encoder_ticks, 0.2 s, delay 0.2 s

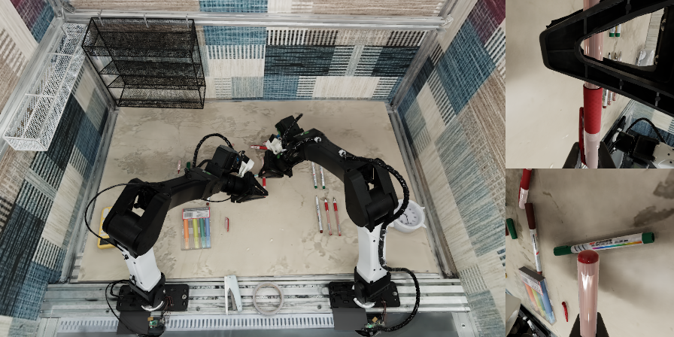R joints 28 118 90 -44 -33 32, 365 -19 79, -2 60 -80, -2 -80 -60, 7. L joints -32 103 58 -7 44 -49, 290 -15 89, -1 -83 -56, 3 -56 83, 12. Camera -142 30 980, 51 -2 -86, -2 -100 1
2362,3388,3071,1548,1676,2417,7,1683,3219,2709,1971,2551,1487,12

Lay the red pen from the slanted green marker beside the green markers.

2362,3392,3081,1549,1676,2423,0,1683,3216,2710,1972,2551,1488,0
